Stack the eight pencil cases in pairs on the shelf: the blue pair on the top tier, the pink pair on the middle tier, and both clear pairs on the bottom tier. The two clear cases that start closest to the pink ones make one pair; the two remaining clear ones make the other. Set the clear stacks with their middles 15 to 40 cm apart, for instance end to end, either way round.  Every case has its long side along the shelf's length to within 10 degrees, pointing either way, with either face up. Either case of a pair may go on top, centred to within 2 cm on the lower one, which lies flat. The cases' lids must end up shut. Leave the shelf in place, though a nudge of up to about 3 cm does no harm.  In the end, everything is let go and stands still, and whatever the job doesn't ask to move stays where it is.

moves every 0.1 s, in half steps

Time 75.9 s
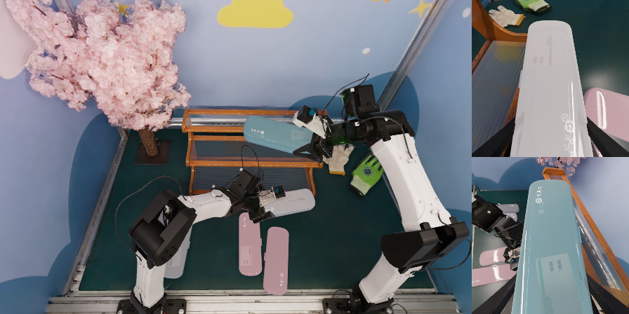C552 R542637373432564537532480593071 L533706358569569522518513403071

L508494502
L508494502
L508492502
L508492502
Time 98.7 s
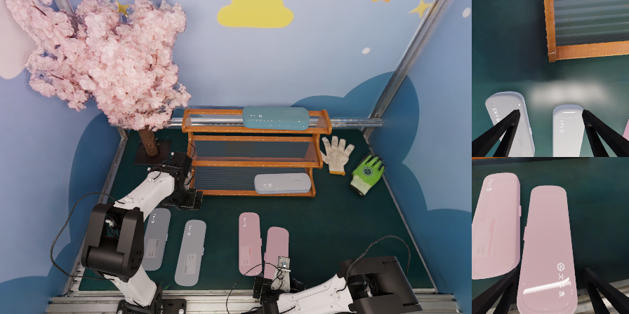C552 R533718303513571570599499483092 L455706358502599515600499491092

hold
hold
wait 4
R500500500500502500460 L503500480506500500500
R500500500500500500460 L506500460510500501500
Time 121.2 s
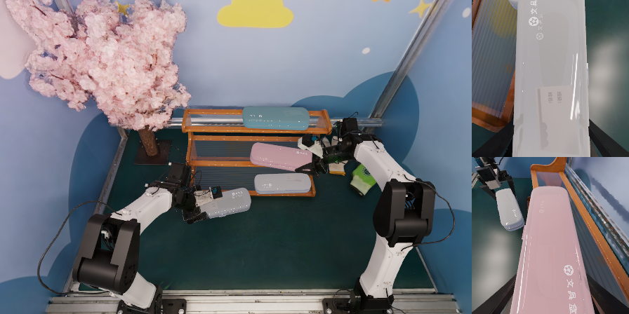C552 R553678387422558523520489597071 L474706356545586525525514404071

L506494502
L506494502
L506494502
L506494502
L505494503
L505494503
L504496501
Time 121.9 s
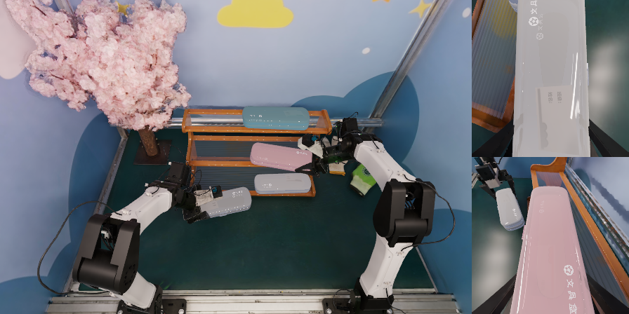C552 R553678387422558523520489597071 L475705356546586525525515404071

hold
hold
hold
R500496500500500500523
R500492500500500500523
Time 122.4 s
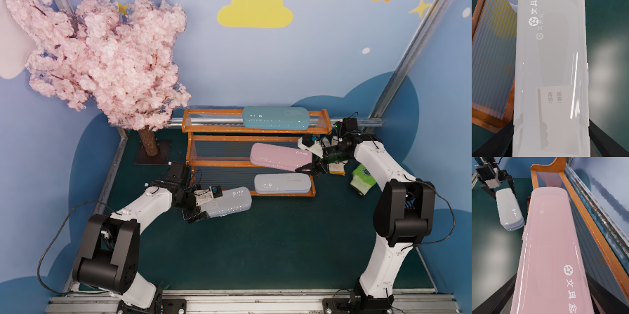C552 R553678387421557523520489597082 L475705356546585525525514404071

R500490500500500500520 L504500518
R501490502 L505498536
R505490505504502499500 L506500564
R508488508508502502500 L503502573
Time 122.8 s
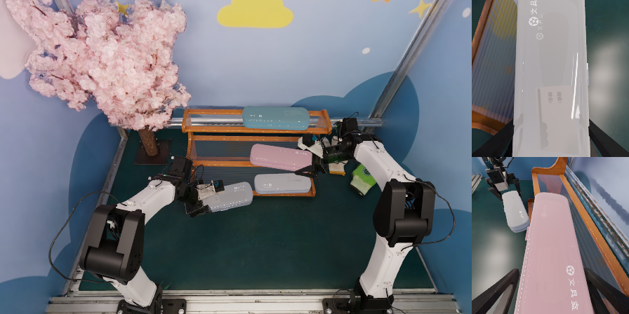C552 R552677387420556522520489597092 L477705364546585525524515404071

R510488511510502503500 L500504562
R513488514513504506500 L497512549
R520488518517506507500 L492516539
R524486519519508507500 L493518535
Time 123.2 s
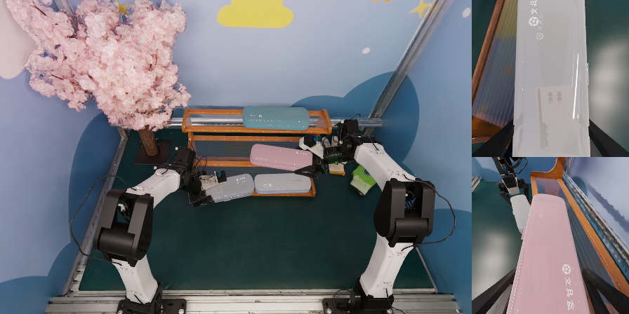C552 R553678389418552525521487597092 L478706373547585525524515404071

R520478518519506505500 L491516527
R518470517523506506500 L491514518
R516466517525506507500 L492514514
R518468517523506506500 L492516514
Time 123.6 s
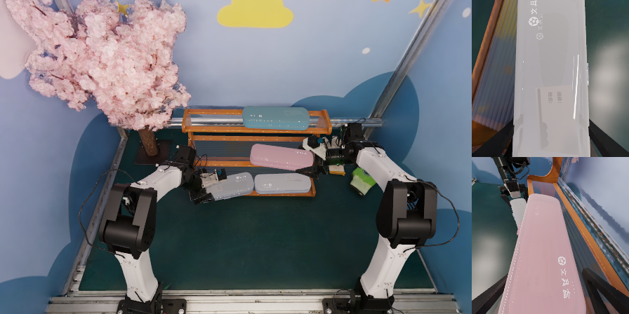C552 R555678390417546530524482595092 L478709376546585524524514404071

R518468519523506506500 L492518514
R516470519522506504500 L492514516
R516472517520506503500 L492514516
R518472517522506504500 L492514516
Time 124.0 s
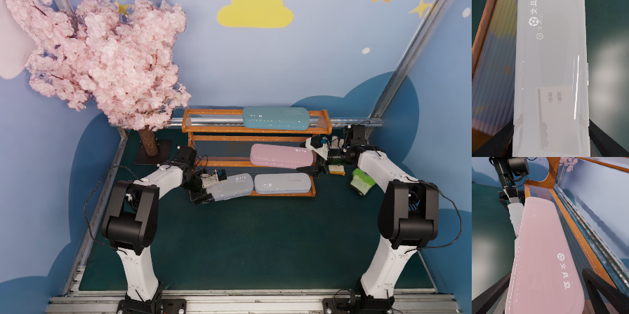C552 R556677392415541533525476594092 L478711376546586523523513404071

R519474515518506503500 L493510513
R515476512515506500500 L493508511
R512480509511506497500 L492504508
R511480507509506496500 L492506506
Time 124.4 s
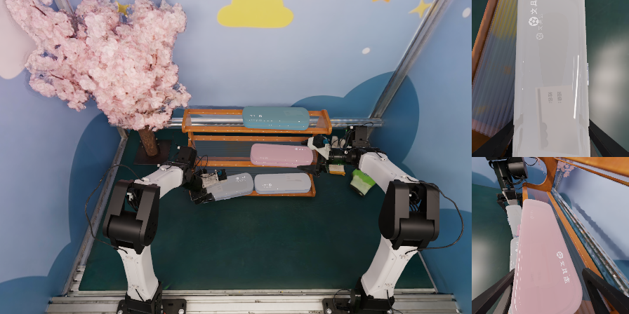C552 R557677394414537536527473592092 L478712377547585523523514404071

R509482504507506496500 L492506506
R510482503505506495500 L492506506
R510482503505504495500 L492506506
R510482503505504495500 L492506506
R510482503505504495500 L492506506
R510482503505504495500 L492504506
R510482503505504495500 L492504506
R510482503505504495500 L492504506
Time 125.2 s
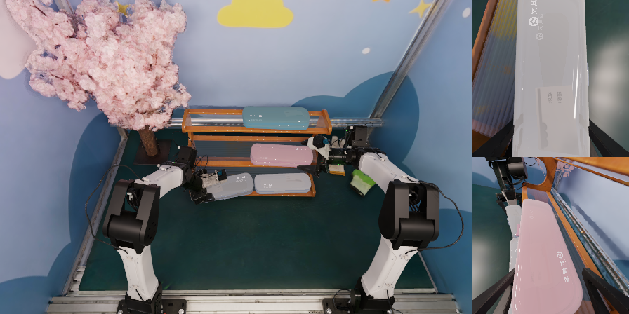C552 R557677394414537536527473592092 L478712377547585523523514404071

R510482503505504495500 L492504506
R509484504505504495500 L492504506
R507492504505504497500 L493504504
R505498505 L493504504
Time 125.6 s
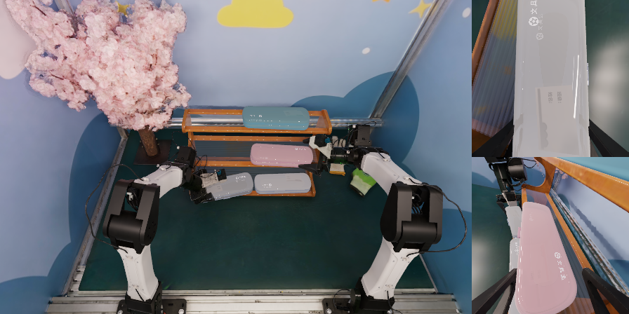C552 R557674393415537537528471592092 L478712378547585524524514404071

R503502505 L495504503
R503502505 L496504501
R503502505 L496504501
R503502505 L496504501
R502504507 L496504501
R502504507 L496504501
R503504505 L496504501
R501504504 L496504499
R501504504 L498504499
R501504504 L498504499
R501504504 L498504499
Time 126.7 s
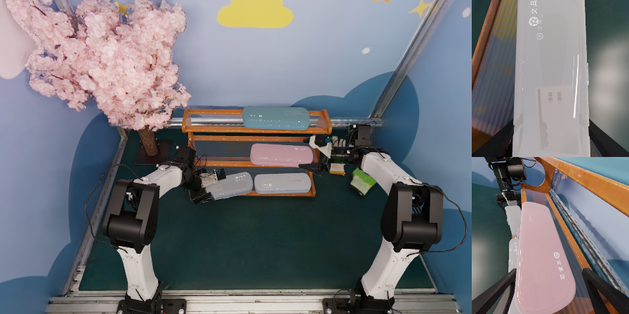C552 R558674394415537538528470591092 L477712378547585524524514404071

R508504500 L498502499501500502523
R516504496 L498500499501500502523
R530504487 L498498499499500502520
R541506478 L497498495
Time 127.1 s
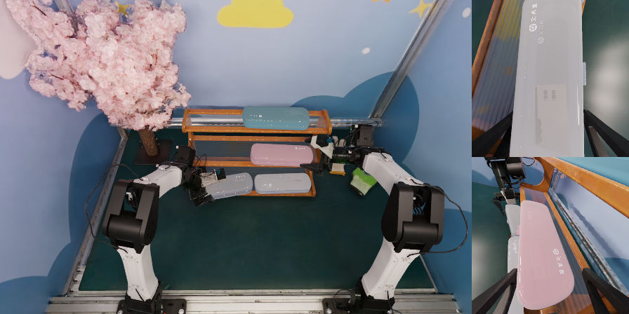C552 R560674394416537540529469591092 L477712379547585525524515404092

R549504470 L494494500504496499500
R550504461 L489492503510494494500
R528502441495494503500 L482486512522490487500
R509502426495492503500 L477480515530488479500
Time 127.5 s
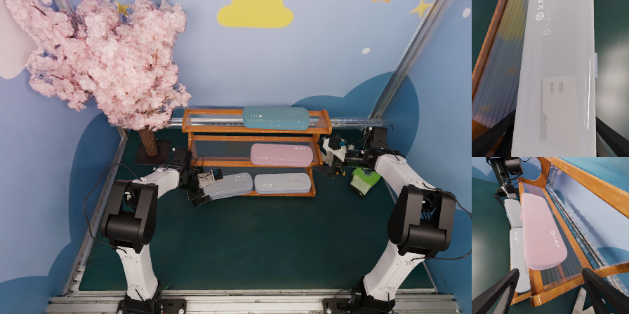C552 R569674390418539543531468589092 L474714380548583530527519406092

R499496409495490505500 L479462525540488473500
R499488402497492505500 L484446537547488469500
R499492427497492505500 L495448534539492477500
R505494435495494505500 L499454527530494481500
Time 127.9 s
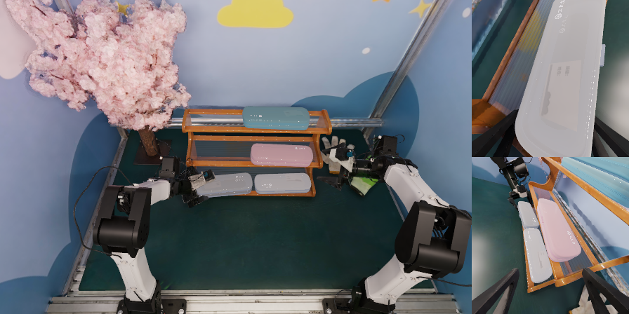C552 R571671378418539542530466589092 L470712383553571546535531412092

R509496444494492507500 L503460519523494485500
R514498440492494508500 L504466509518496486500
R511496443492494508500 L503468505516496488500
R504496447492492508500 L503468503513498489500
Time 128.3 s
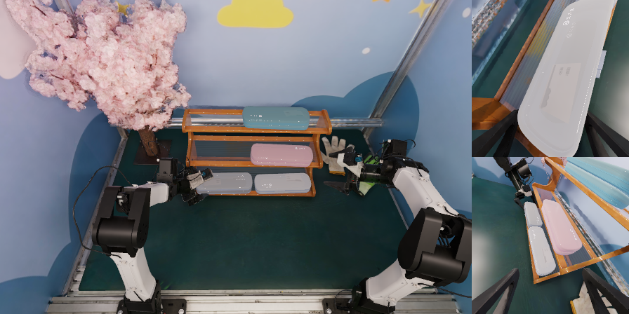C552 R575669372418539542530466589092 L469711385555565552539535415092

R500498454492492508500 L504470501510498492500
R498498460492494508500 L506470502510498494500
R499496467494494509500 L506470502510498494500
R498492468496494509500 L506470502510498494500
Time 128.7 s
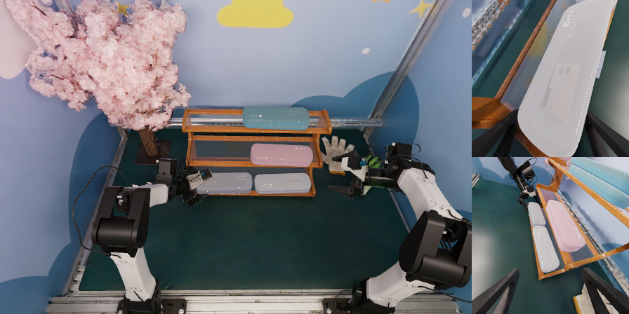C552 R576669368418540541529467590092 L469711385556564552539535415092

R499494471496494509500 L504470501507498496500
R499492471496496509500 L504470501507498496500
R496490476496496509500 L506470502507500496500
R492490481496496507500 L506470502507500496500
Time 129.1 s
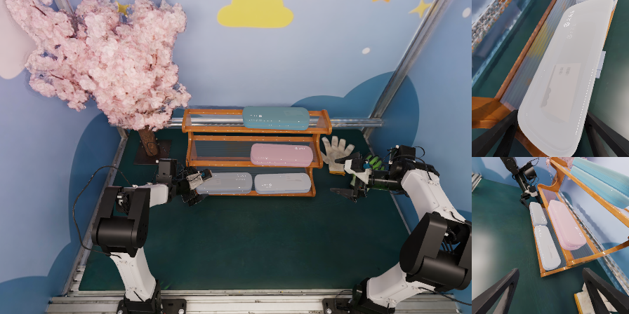C552 R577668366418540541529467590092 L469711385556564552539535415092

R491494485496496509500 L506470502507500496500
R490494489496496509500 L506470502509500496500
R492494492496496509500 L506470502507500496500
R492494492496496509500 L504472501507498496500
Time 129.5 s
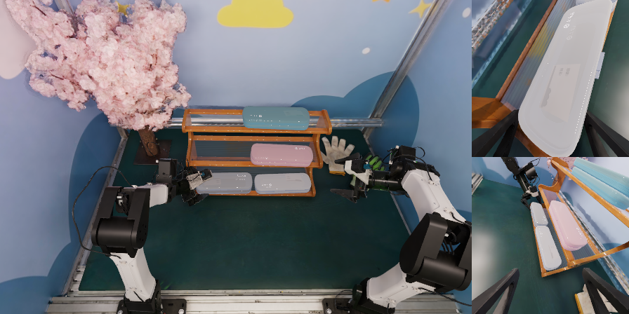C552 R577668365418540540528467590092 L469711385556564553539535415092

R492494492496496509500 L504474501507498496500
R494494492496498509500 L504474501507500498500
R493494494496498509500 L504474501507500498500
R493494494497498510500 L504474501507500498500
R493494494498498508500 L504474501507500498500
R493494494497498510500 L504474501507500498500
R493494494496498509500 L504474501507500498500
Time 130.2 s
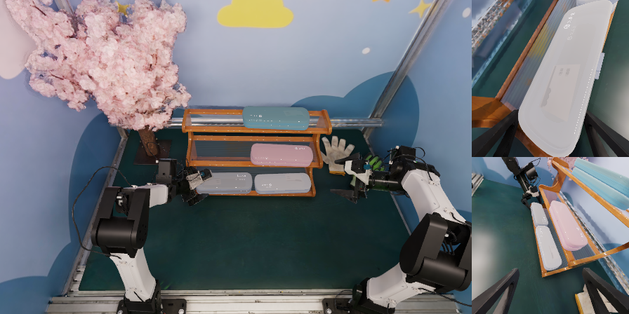C552 R577668365418540540528467590092 L469710385556564553540535415092

R493496494496498509500 L503474503507500498500
R493496494496498509500 L505476505509500498500
R493496494496498509500 L504478507509502498500
R493496494496498509500 L504478509511502499500
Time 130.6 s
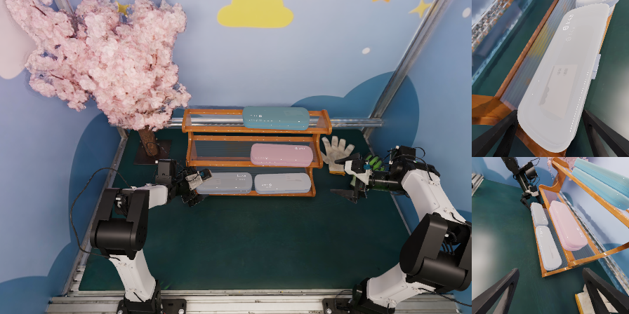C552 R577668365418540540528467590092 L469710384556564552541533415092

R493496494496498509500 L504478509510502501500
R493496494496498507500 L504478509510502501500
R495500495497498505500 L503478511510502501500
R497502497 L503478511510502501500
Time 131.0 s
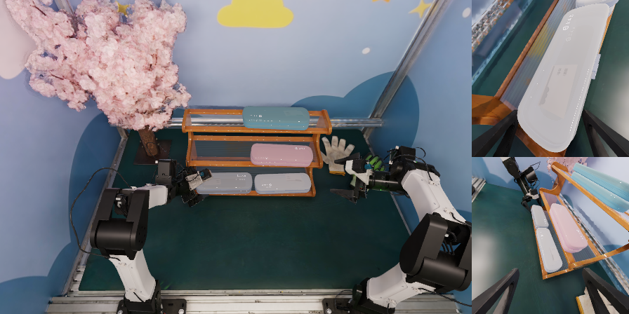C552 R576667364417538540528468590092 L469710384556564552541533415092

L503478511510502501500
L505478512510502501500
L503478511510502501500
L503478511510502501500
L503478511510502501500
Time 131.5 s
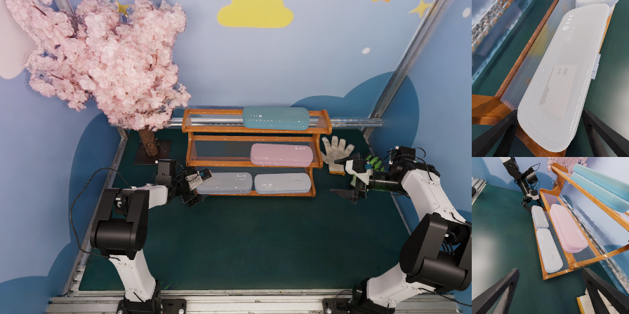C552 R576667364416538539528468591092 L469710384556564552541533415092

L503480511511502499500
L503480511511502499500
L503480511511502499500
L503480511510502501500
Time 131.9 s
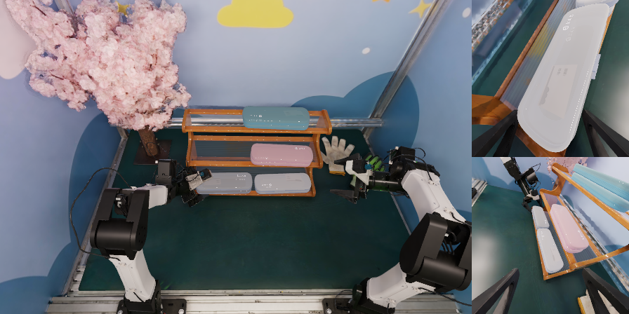C552 R576667364416538539528469591092 L469710384556564552541533415092

L503480511511502499500
L503480511510502501500
L503480511510502501500
L503480511510502501500
L494480507510500501500
L487480501510500501500
L476480489508502500500
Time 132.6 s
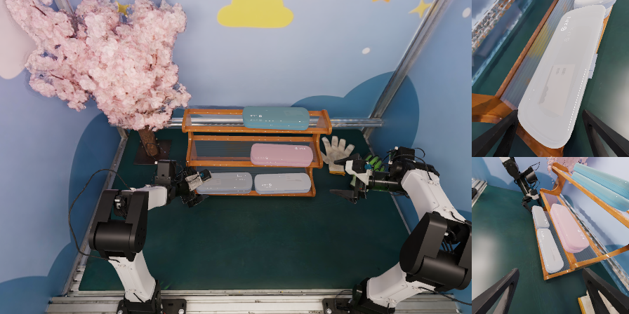C552 R576667364416538539528469591092 L469709383556564553541534415092

L463484482508502500500
L464486466506502500500
L470490451
L485514415492502500500
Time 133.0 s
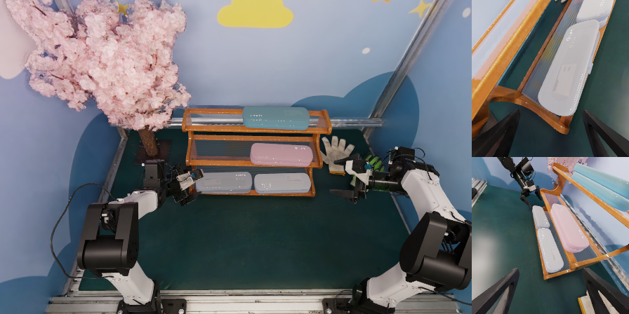C552 R576667364416538539528469591092 L463700380556556561541545421092

L493538393482504499500
L496550412475502500500
L487544422475500500500
L481546425473500499500
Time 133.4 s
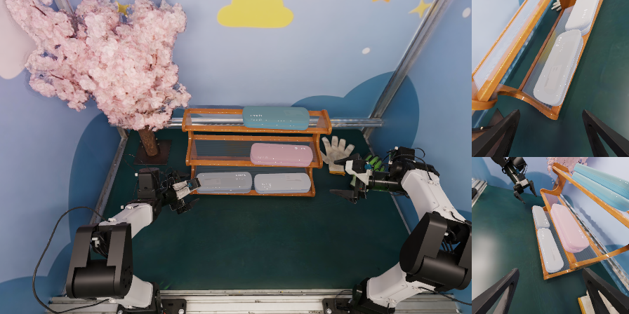C552 R576667364416538539528469591092 L461696371556554563540549422092

L477552415469500498500
L480552420468500498500
L488554429468502498500
L493560434466502497500
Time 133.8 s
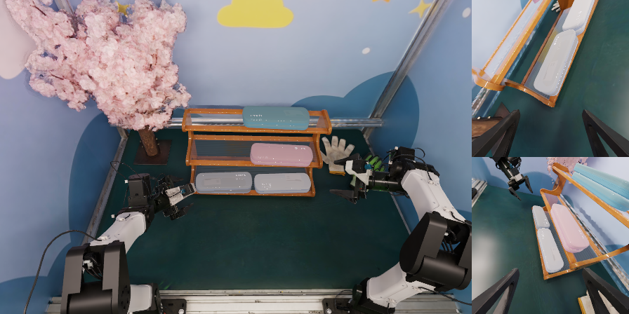C552 R576667364416538539528469591092 L457694365555553564540550423092

L496562437466502497500
L495560441466502497500
L496558443466500495500
L496558445466500495500
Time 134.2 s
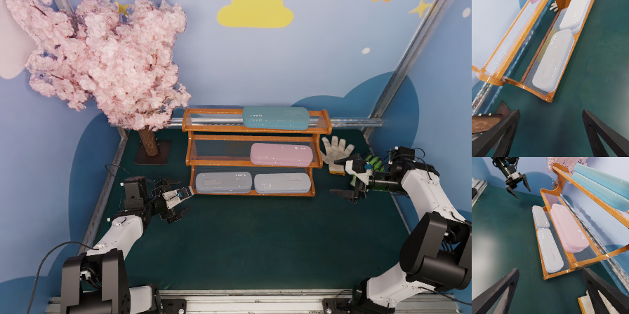C552 R576667364416538539528469591092 L456693362555554564540550423092

L498558446466500495500
L497558448466500495500
L500560452466500495500
L504562455467500493500
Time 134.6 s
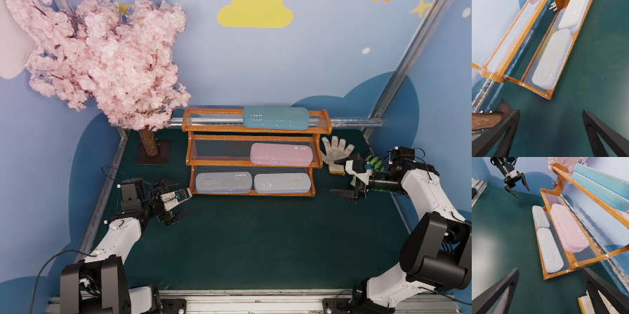C552 R576667364416538539528469591092 L455693360555554563539550423092

L506562460467500493500
L506560462467500493500
L506558462469500494500
L505558464469500494500
L505558464469500494500
L503558464469500494500
L503558464469500494500
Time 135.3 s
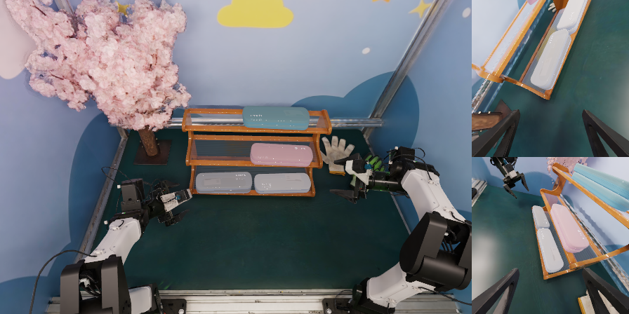C552 R576667364416538539528469591092 L455693359556554563539550422092

L503558464468500496500
L505558464468500496500
L505558464469498494500
L505556466469498494500
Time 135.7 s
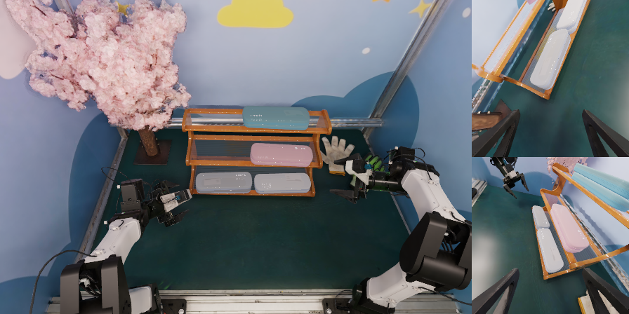C552 R576667364416538539528469591092 L455693359556555563539550422092

L505556466469498494500
L505556466469498494500
L505556466469498494500
L505556466469498494500
L504554468470498494500
L503544474474498495500
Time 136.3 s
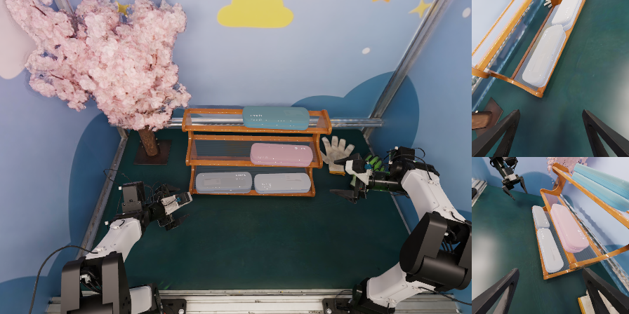C552 R576667364416538539528469591092 L455698357556558558539543419092

L502526484482498497500
L501516490488500499500
L500514492490500499500
L500512494492500498500
